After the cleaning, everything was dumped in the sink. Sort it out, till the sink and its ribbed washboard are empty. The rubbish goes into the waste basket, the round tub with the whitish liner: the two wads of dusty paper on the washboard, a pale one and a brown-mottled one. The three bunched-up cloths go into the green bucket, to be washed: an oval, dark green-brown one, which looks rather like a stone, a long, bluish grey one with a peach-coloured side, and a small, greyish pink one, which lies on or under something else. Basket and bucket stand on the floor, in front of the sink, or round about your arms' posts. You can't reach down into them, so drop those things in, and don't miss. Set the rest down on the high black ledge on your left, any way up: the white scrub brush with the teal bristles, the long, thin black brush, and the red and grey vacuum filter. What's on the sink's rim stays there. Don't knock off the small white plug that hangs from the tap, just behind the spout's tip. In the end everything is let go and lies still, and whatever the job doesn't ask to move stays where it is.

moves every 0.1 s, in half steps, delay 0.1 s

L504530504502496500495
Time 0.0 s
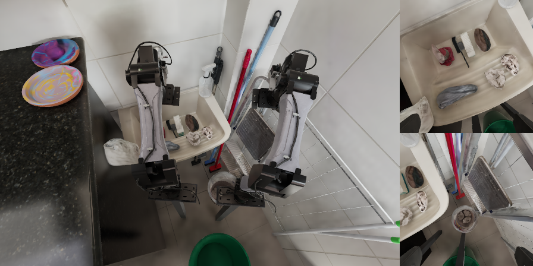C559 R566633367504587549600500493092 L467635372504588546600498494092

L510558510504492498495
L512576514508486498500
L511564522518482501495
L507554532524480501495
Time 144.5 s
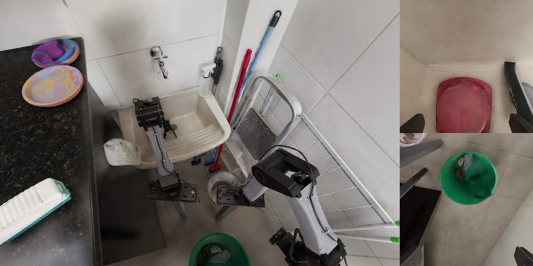C559 R579699243489599494557501418091 L437740407477573564593498536084

L490520512
L490522506
L492520504
L492518504
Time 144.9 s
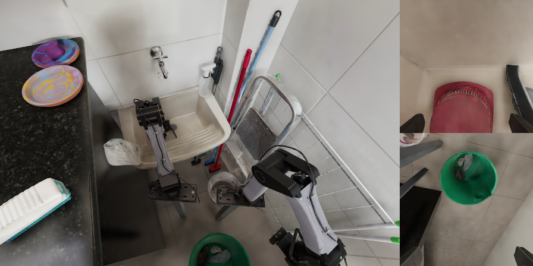C559 R579699243489599494557501418091 L436743409477572565593497536084

L494518504
L494518502
L494516498
L494510496498500502495
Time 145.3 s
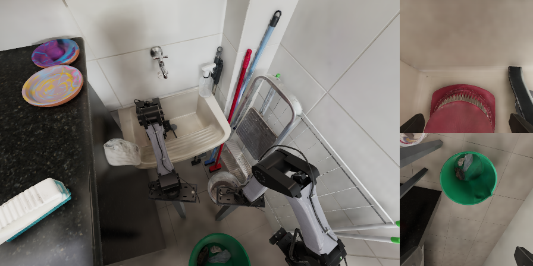C559 R579699243489599494557501418092 L436746410477572565593497536084

L496506496498500502495
L496502496500502502490
L496502494498500502490
L496504494498500502490
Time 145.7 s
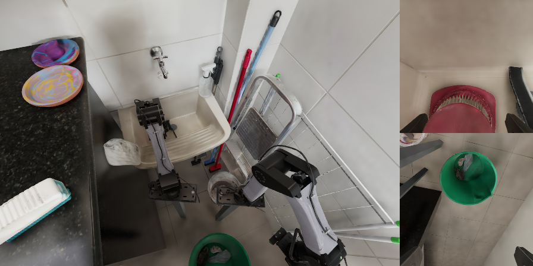C559 R579699243489599494557501418092 L436746411477572566593497536075

L496506492498500502490
L496506492498500502490
L496506492498500500490
L496504492496500500490
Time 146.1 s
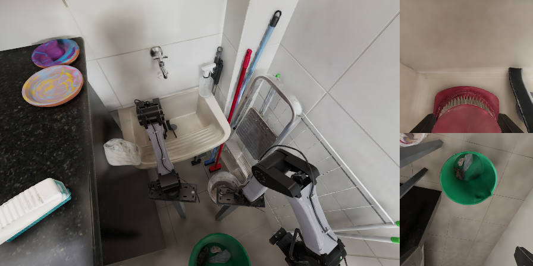C559 R579699243489599494557501418092 L435746411477571566593497536060

L496504492496500500490
L498504492498500500495
L498504492498500500495
L500504494496500500495
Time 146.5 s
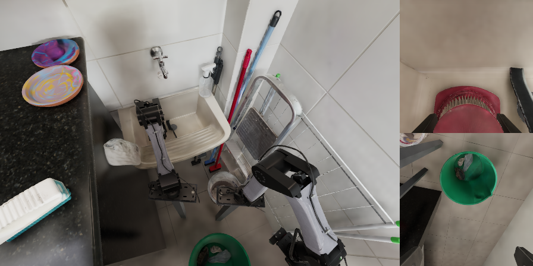C559 R579699243489599494557501418092 L435746411477571566593497536058

L500504494498500500505
L500504494
L500504494
L500504494
L500504494
L500504494
L500504494
L500504494
L502504496
L500504496
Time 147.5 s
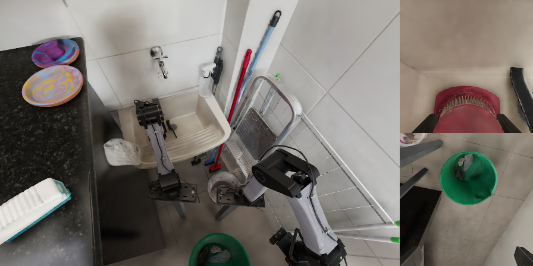C559 R579699243489599494557501418092 L435746411477571566594497535058

L500504496
L502504496
L502504496
L502504496
L498454488
L495406480
L491360474
L484316497510500504500
L485344524518502507500
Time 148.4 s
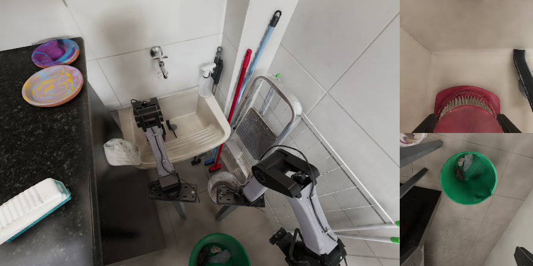C559 R579699243489599494557501418092 L435739402477577560593499537058

L494352514518502507500
L502362490512500504500
L507342472514496504500
L500358494520496507500
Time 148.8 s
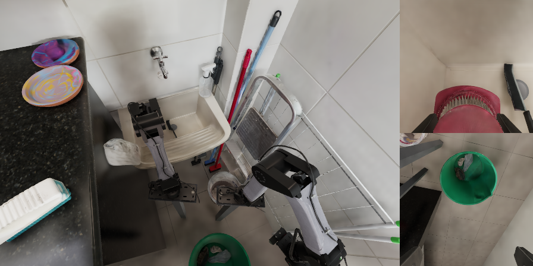C559 R579699243489599494557501418092 L434720400475574563593500537058

L498352496524494509500
L501358482520492507500
L503338466520490509500
L497360484520490509500
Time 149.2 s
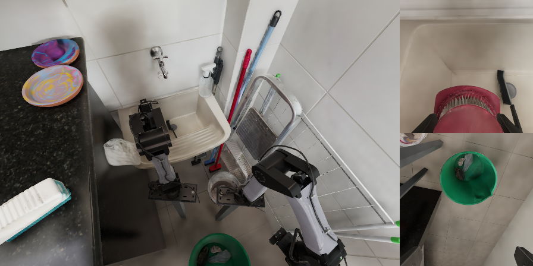C559 R579699243489599494557501418092 L435701396473569567592500538058

L497358482522488511500
L499362474518486509500
L499328466522484509500
L496342486526486509500
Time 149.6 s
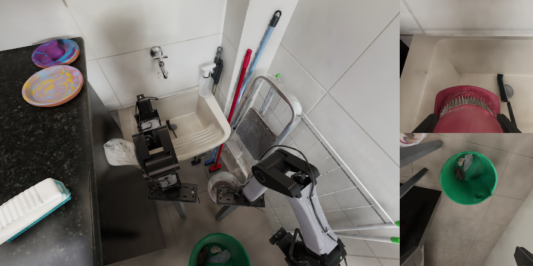C559 R579699243489599494557501418092 L435686390468566568591502541058

L496330488530486511500
L499332480528486509500
L499358482524488507500
L501330482530488511500
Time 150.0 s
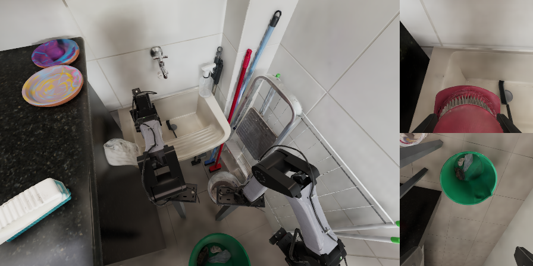C559 R579699243489599494557501418092 L435670385462561569589503545058

L503320474530486511500
L503348478528488509500
L505328472532488511500
L507322464532488511500
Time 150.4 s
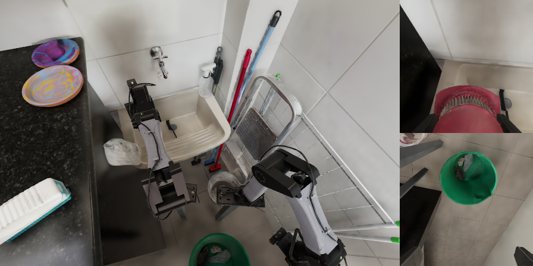C559 R579699243489599494557501418092 L434654382457556571587505549058

L507348470528490509500
L509326464534488509500
L509322456534486509500
L509346464530488509500
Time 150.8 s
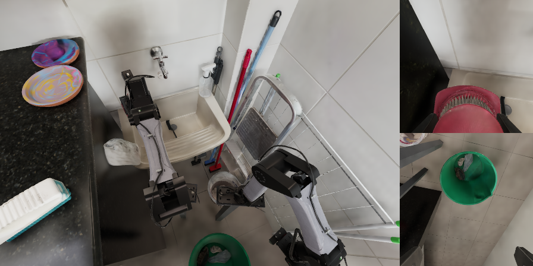C559 R579699243489599494557501418092 L434638378453552572585505552058

L511330456534488511500
L512328446532488511500
L511350454530490509500
L510336450534488509500
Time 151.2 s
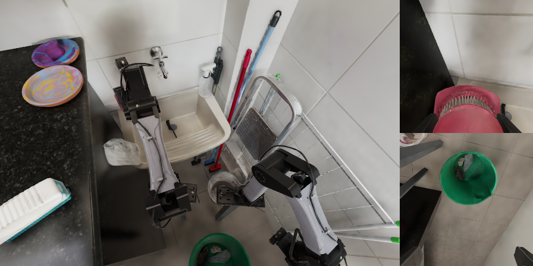C559 R579699243489599494557501418092 L435620374449545573583506555058

L512340446530488507500
L509364454526490507500
L512348448530488507500
L508350438528486507500
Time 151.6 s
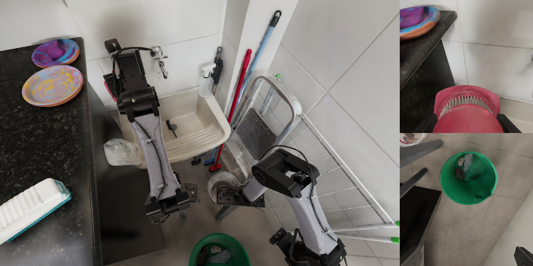C559 R579699243489599494557501418092 L435602370444538574581505558058

L506326428530482509500
L504364436528484507500
L493382416526478505500
L481398403520470503500
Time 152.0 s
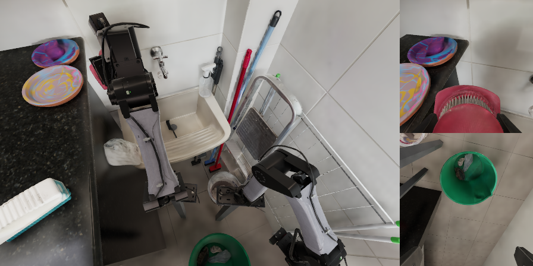C559 R579699243489599494557501418092 L435583364439530573578505563058

L467402393520464503500
L460418387520460503500
L459452393514462500500
L465462395514464500500
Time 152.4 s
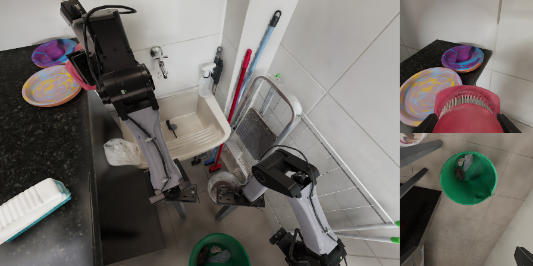C559 R579699243489599494557501418092 L427573352426528562565504576058

L469462401516466501500
L475464411516470503500
L477466415516472505500
L481470419514474504500
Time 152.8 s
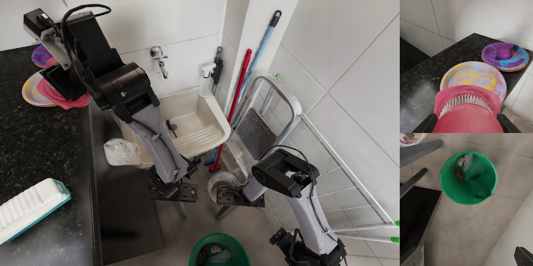C559 R579699243489599494557501418092 L417573337415531541545504589058

L484466421514476506500
L490464424514478508500
L494466424512478510500
L498466426510478512500
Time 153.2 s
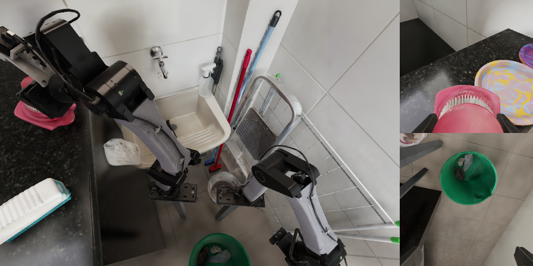C559 R579699243489599494557501418092 L409575322409536523525501597058

L504466428508478512500
L508468426508478512500
L508468426506478510500
L514474428506478510500
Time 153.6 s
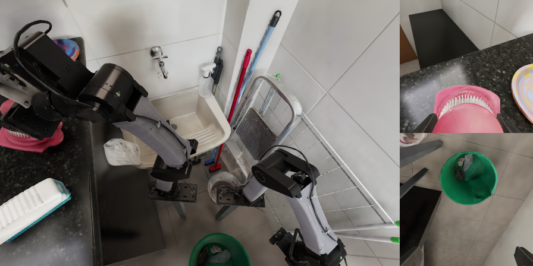C559 R579699243489599494557501418092 L405577307408539506506500600058

L516478438504482508500
L520482449504484506500
L519480467502490508500
L519482483502494508500
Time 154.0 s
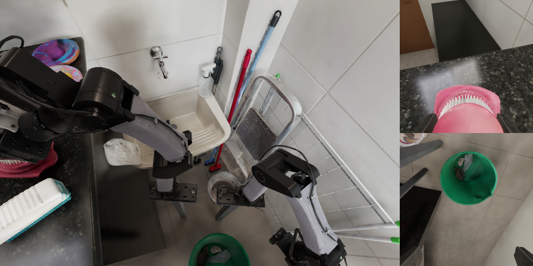C559 R579699243489599494557501418092 L404580293411544491490499599058

L522484491502498508500
L522486491502498506500
L524486493502498506500
L524490495502498504500
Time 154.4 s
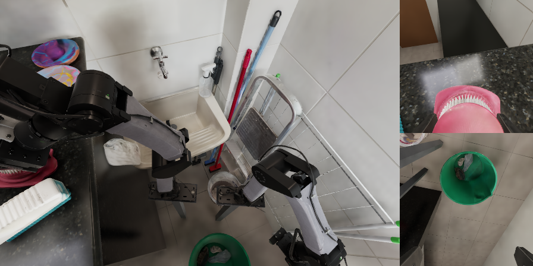C559 R579699243489599494557501418092 L404582289412547488486499599059

L524494497500498504500
L524498495500496500500
L524504493500494498500
L524506491500494496500
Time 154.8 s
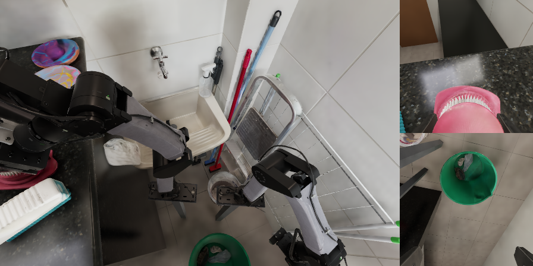C559 R579699243489599494557501418092 L404582289412546488485497599059

L524506493500494496500
L524506495
L522506499
L522506499
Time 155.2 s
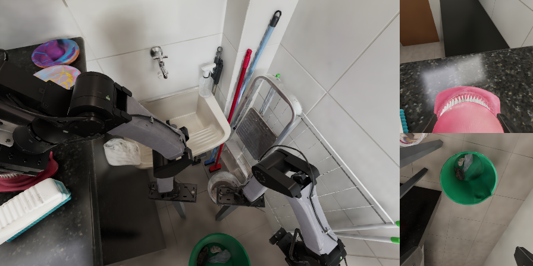C559 R579699243489599494557501418092 L404582288413547487484497599059

L522506499
L522506499
L522506499
L522506499
L520504499
L516502501
L508502500
L504502502
